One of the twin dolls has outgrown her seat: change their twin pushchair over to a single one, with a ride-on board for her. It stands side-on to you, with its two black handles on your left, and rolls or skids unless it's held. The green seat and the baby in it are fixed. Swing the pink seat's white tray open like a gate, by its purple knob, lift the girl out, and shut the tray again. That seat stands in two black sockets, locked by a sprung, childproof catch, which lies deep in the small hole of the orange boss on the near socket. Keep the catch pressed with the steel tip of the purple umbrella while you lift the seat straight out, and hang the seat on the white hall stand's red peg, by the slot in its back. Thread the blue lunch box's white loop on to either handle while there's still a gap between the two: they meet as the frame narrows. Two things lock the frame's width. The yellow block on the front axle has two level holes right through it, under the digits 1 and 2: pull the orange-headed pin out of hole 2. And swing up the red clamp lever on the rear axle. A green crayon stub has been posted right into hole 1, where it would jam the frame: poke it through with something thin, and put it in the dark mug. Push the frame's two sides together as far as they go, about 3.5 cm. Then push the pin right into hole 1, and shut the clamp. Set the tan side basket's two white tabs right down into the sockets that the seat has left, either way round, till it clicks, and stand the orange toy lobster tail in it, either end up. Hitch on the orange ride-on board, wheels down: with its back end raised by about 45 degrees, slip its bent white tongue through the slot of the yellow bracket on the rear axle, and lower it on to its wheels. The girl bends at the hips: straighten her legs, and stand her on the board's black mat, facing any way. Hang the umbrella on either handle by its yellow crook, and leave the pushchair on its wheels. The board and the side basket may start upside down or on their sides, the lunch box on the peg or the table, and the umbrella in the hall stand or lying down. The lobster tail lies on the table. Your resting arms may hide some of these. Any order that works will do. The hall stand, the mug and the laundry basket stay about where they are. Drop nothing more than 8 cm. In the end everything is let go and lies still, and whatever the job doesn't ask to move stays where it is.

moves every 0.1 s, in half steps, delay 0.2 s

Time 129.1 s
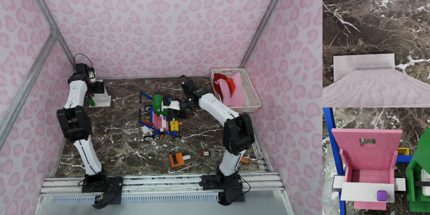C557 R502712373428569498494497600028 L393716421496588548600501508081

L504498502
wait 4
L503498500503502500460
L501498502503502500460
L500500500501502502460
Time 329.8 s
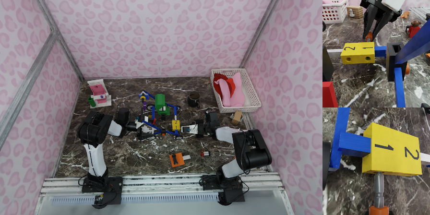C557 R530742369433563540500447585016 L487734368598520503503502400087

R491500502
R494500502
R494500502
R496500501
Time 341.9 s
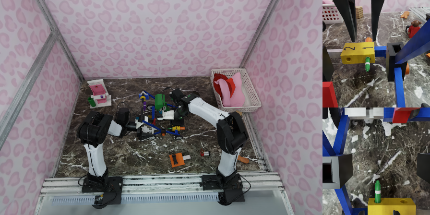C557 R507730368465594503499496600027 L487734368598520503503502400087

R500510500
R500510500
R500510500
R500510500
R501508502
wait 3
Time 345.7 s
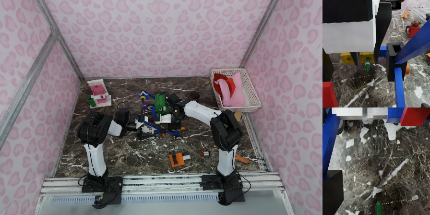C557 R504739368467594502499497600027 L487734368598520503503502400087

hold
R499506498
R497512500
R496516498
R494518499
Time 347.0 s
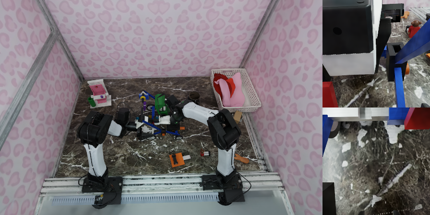C557 R503743368467594502499497600027 L487734368598520503503502400087

R500500500500500500473
R500500500500500500491
R500500500500500500494
R500500500500500500494
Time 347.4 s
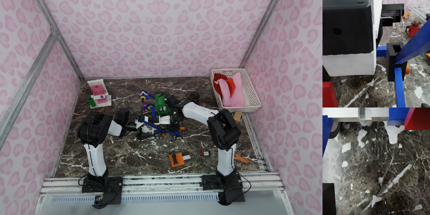C557 R503743368467594502499497600006 L487734368598520503503502400087

R500500500500500500494
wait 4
R497500500
R496500501
R494500499
R493500501
R490502500
R490500500
R488500502
R487500500
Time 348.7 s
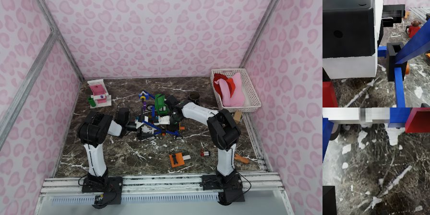C557 R502743368467594503499497600006 L487734368598520503503502400087

R486502501
R487502500
R487500500
R488500502
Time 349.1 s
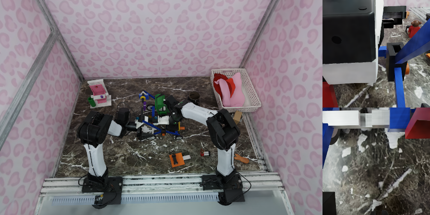C557 R501743368467594503499496600007 L487734368598520503503502400087

R487500500
R486500501
R487500500
R490498503
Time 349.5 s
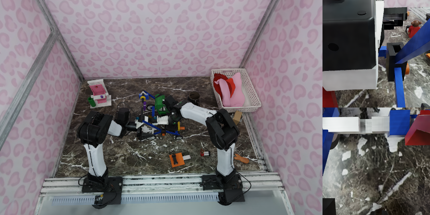C557 R500743368467594503499496600007 L487734368598520503503502400087

R489490506
R489488506
R488486507
R489486506
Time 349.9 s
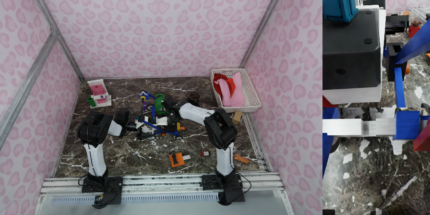C557 R499745367468595502499498600007 L487734368598520503503502400087

R489486506
R491488508
R491488508
R491488508
R492488506
R492488506
R494488505
R495490504
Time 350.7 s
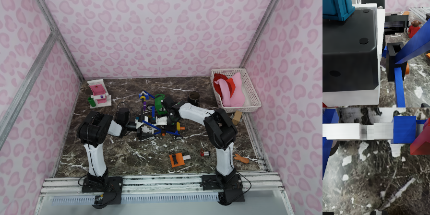C557 R499745367467595502499497600007 L487734368598520503503502400087

R495490504
R495490504
R495490504
R495490504
R497492503
R497494500
R497496500
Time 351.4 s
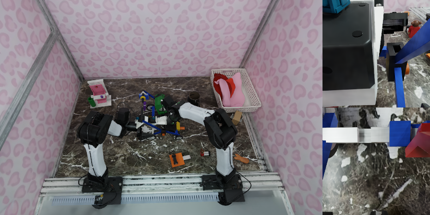C557 R498744368467594503499497600007 L487734368598520503503502400087

R497496500
R498496501
R498496501
R498494501
R498494501
R498496501
R498496501
R498494501
R498494501
R498494501
R504478502
R511460501
R520442502501502502494
R530426502501504502494
R553424509503516503494
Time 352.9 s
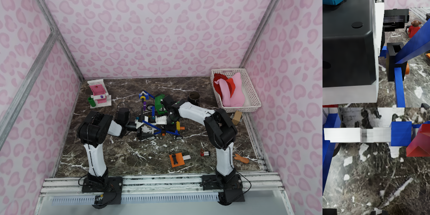C557 R499743367468595501499498600007 L487734368598520503503502400087

R574428515505526503494
R576446511504528502494
R583466508502534499494
R586480511500538497494
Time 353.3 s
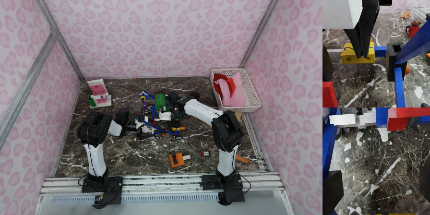C557 R505734370467594505507497600007 L487734368598520503503502400087

R572486509502532499494
R571480525503536500494
R569476534504540502494
R570476549505548503494
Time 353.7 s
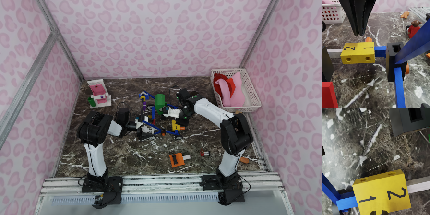C557 R517731372469595510524497597007 L487734368598520503503502400087

R573476559507552502494
R566476565508552504494
R559472573511552504494
R557468583512552506494
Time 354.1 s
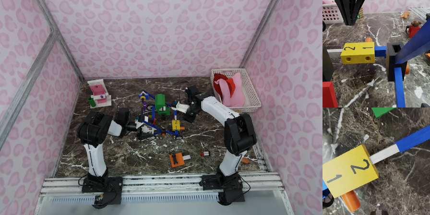C557 R527731380473595516546498589007 L487734368598520503503502400087

R557472587511552504494
R559480583508554504494
R560484580507554502494
R560482580508554504494
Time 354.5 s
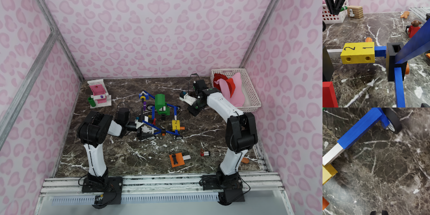C557 R538727393477594527569496572007 L487734368598520503503502400087

R558480584510554502494
R547480590510554502494
R535480598510554502494
R524484571507540502494
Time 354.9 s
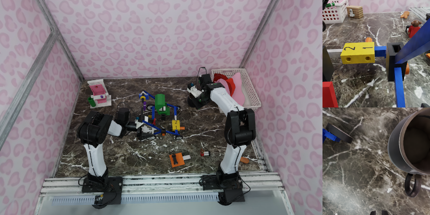C557 R545726403483593533584496554007 L487734368598520503503502400087

R512488560505536503494
R507488551504532502494
R502488557504530502494
R502490544503524500494
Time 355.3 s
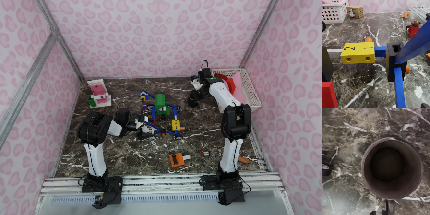C557 R547724415488592538593497537007 L487734368598520503503502400087

R502492534503520500494
R499494527502516499494
R496492527503512500494
R496492524504512499494
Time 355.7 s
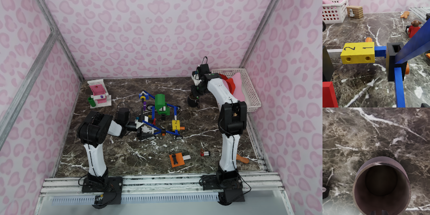C557 R547723423492591540597498525007 L487734368598520503503502400087

R498492522504510499494
R501494520503508497494
R499494521503508497494
R501494520503508497494
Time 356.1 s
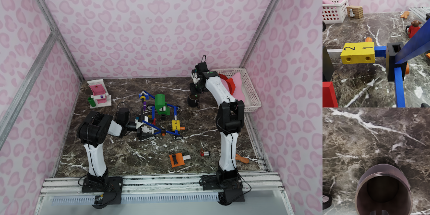C557 R546723426493591541598498521007 L487734368598520503503502400087

R501494517503508497494
R503494513503506497494
R505494509
R503494507
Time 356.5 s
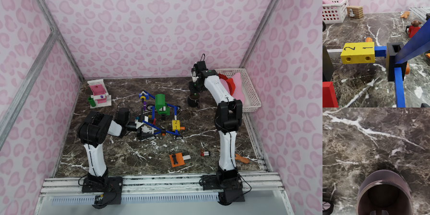C557 R545723428494591541598498519007 L487734368598520503503502400087

R503494507
R503494507
R503496507
R503496507
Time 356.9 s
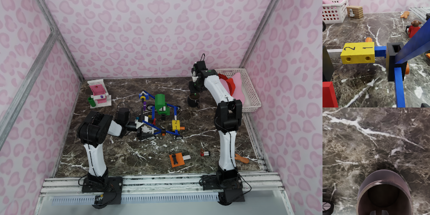C557 R545723428495591540598498518007 L487734368598520503503502400087

R503496507
R503496507
R503496507
R502496509
R502496509
R501496507
R499494508
R499496508
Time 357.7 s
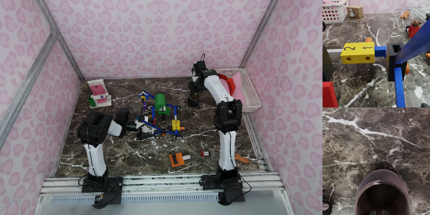C557 R546723428496591541598497517007 L487734368598520503503502400087

R499496508
R499496506
R499496506
R499496506
R499496506
R499496506
R499496506
R499496506
R501498504
R500498503
R501506504
R501516504
R502524506
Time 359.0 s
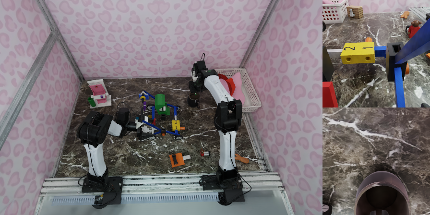C557 R546722429496591542598497517007 L487734368598520503503502400087

R504534502
R506542501
R506546501
R506544501
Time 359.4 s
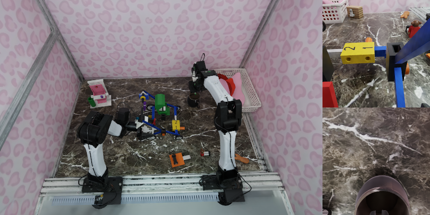C557 R545724430496590543598497517007 L487734368598520503503502400087

R507542499
R507540499
R507538499
R506538498
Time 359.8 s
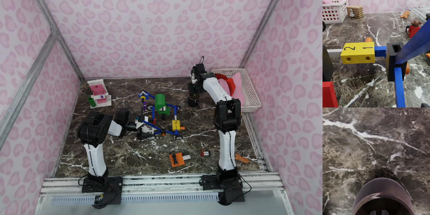C557 R545728430496590543598497517007 L487734368598520503503502400087

R507538497
R507536497496500501494
R507536497494500499494
R506530495494500499494
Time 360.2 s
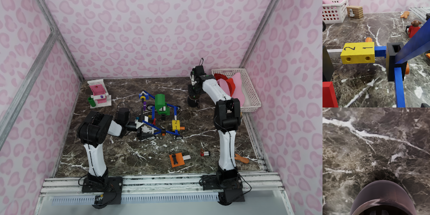C557 R545732430496590543598497517007 L487734368598520503503502400087

R505528493492500499494
R507528492492500499494
R507526492492500499494
R506520495492500499494
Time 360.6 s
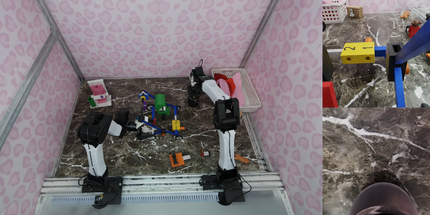C557 R545735430496591542598496517007 L487734368598520503503502400087

R506512495493500501494
R506508495494500499494
R506506495
R505504496
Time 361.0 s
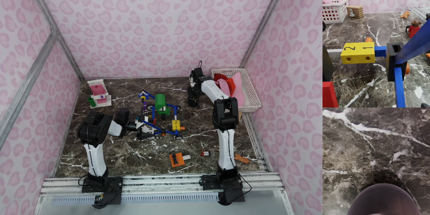C557 R545738430497592539598496517007 L487734368598520503503502400087

R505506496
R505506496
R505506496
R507504497
R507504497
R505504496
R502504496
R502502496
R503502497
R503504497
R503502497
R503502497
R503502497
R503502497
R503502497
R502502496
R503502497
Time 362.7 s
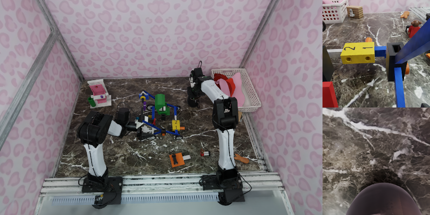C557 R545738430497592539598496517007 L487734368598520503503502400087

R503502497
hold
hold
hold
R503502497
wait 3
R502502499498500501514
R502502499498500501510
R502502499498500501507
hold
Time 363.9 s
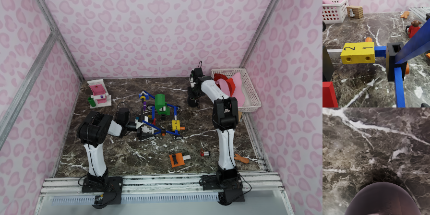C557 R546738430497592538598496517013 L487734368598520503503502400087

R494500499
R494500499
R496500501
R498476491
R499452483
R500434477
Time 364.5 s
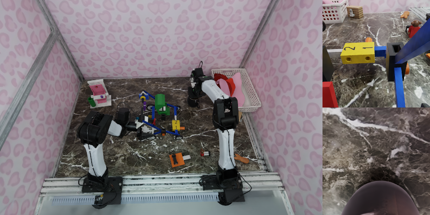C557 R546739429497593537599497517016 L487734368598520503503502400087

R501416476
R500410477506498501500
R499408483508498501500
R498424488508498501500
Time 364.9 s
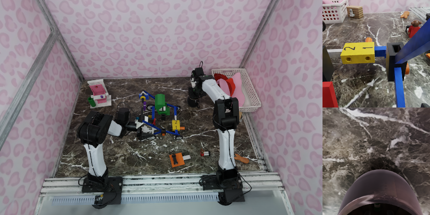C557 R547735426498594534599497517016 L487734368598520503503502400087

R498438488507498502500
R500452490506498501500
R498456494507498502500
R496456498508498501500
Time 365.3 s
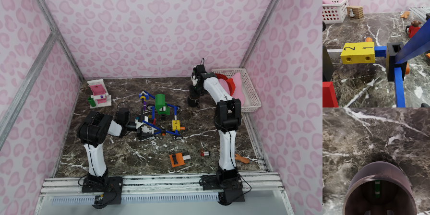C557 R547730425497594534599497517016 L487734368598520503503502400087

R497454500510498502500
R497454500510498502500
R497454500510498502500
R497454500510498502500
R496454501511498501500
R497460500508498501500
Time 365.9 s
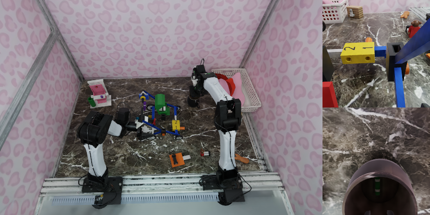C557 R547730424497594534598497517016 L487734368598520503503502400087

R497476500
R500494500
hold
hold
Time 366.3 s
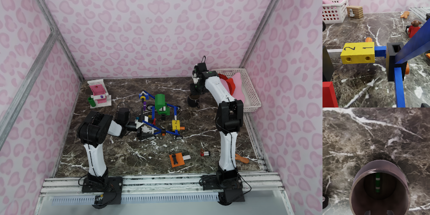C557 R547725425496593537598497517016 L487734368598520503503502400087

hold
R490494485507486499509
R483490470516472500509
R479488458521462501511
R471480461528454500506
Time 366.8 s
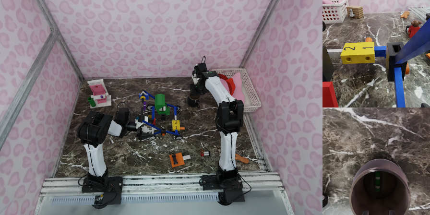C557 R547725423496593537598496520022 L487734368598520503503502400087

R468482469532450502508
R466492468532448502505
R470502463531448501505
R473506460531448501500
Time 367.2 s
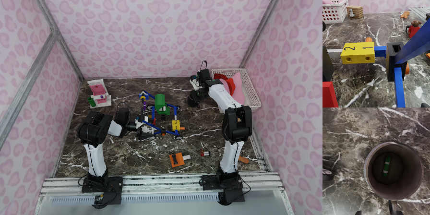C557 R545723413488589544592493539034 L487734368598520503503502400087

R473506457532448502500
R474506454532448502500
R475506456534448504500
R476506455531446503500
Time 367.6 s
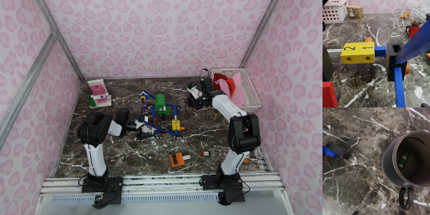C557 R543724403477584549580488559037 L487734368598520503503502400087

R475508453531446503500
R480508452531448503500
R481510448531448503500
R482510445531448503500
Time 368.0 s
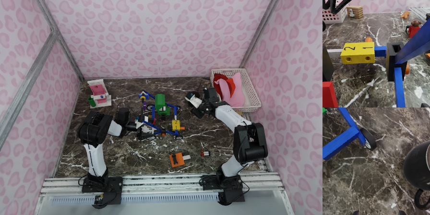C557 R540726393463577552563480575037 L487734368598520503503502400087

R480510444531446503500
R481512441531446503500
R479512439529446505500
R480514437528446503500
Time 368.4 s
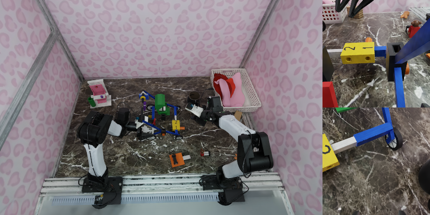C557 R538728383451571551543469585037 L487734368598520503503502400087

R480514434528446503500
R481514435525448503500
R484512451519460505500
R483512457517464505500
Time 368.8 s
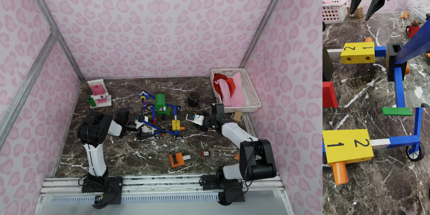C557 R537729373439565546522458588037 L487734368598520503503502400087

R483516457514468504500
R486518454511472504500
R484520467508478504500
R484520480504486505500
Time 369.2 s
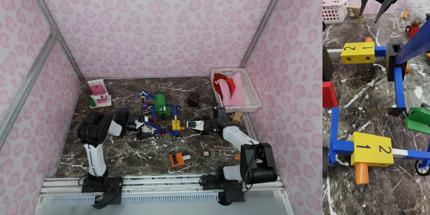C557 R535730367432561541507450586037 L487734368598520503503502400087

R482522487501490504500
R480526488498492504500
R482528487495492504500
R483528488495494504500
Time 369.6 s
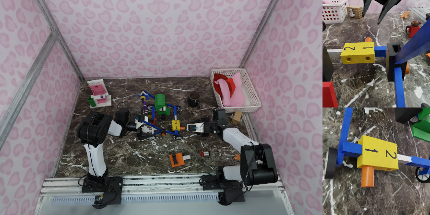C557 R534731366429559540502445584037 L487734368598520503503502400087

R486528488493496503500
R486526486493498503500
R490524485493498503500
R493522485493500503500
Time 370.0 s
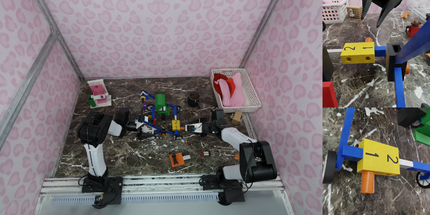C557 R533732366428558539500444583037 L487734368598520503503502400087

R496522485491500502500
R496522485490500503500
R496524483490500503500
R496524483490500503500
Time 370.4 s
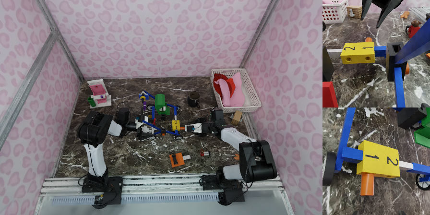C557 R532732366428557539500443582037 L487734368598520503503502400087

R496524483490500503500
R496522483490500503500
R495522484490500503500
R496518485490500503500
R496514488491500502500
R496514488491500502500
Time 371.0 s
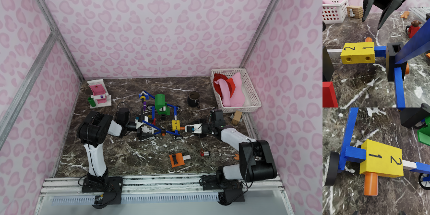C557 R532733366428558539500444583037 L487734368598520503503502400087

R497514490491500502500
R497514490493498501500
R497514490493498501500
R497514490494498502500
R497512490494500502500
R497512490494498502500
R497512490494498502500
R497512490494498502500
R497512490494498502500
R497512490494498502500
R497512490494500502500
R497508493
R497504497
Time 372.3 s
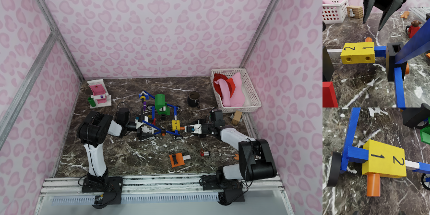C557 R532734365428558538500446584037 L487734368598520503503502400087

hold
hold
R491506502
R485510504
R484512505
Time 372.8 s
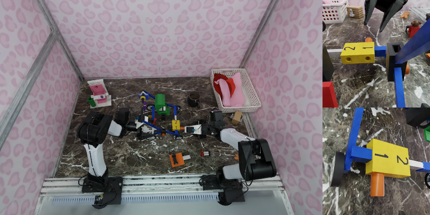C557 R532735365428558537500447585037 L487734368598520503503502400087

R489510506
R492510509
R492510512
R492512509
